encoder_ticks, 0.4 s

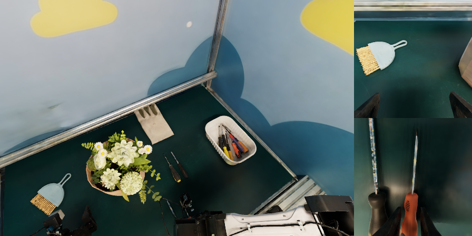R joints 63 89 46 -36 7 63, 147 -70 20, 20 8 -98, -1 -100 -9, 28. L joints 0 88 22 42 3 -1, 381 295 74, 90 -6 -43, -5 -100 3, 92. Camera 155 2 762, 50 -29 -82, -50 -87 1
2764,3060,2567,1636,2133,2764,28,2045,3051,2294,2520,2084,2042,92

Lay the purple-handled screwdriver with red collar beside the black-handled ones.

2748,2976,2728,1386,2143,2750,26,2045,3051,2294,2520,2084,2042,92
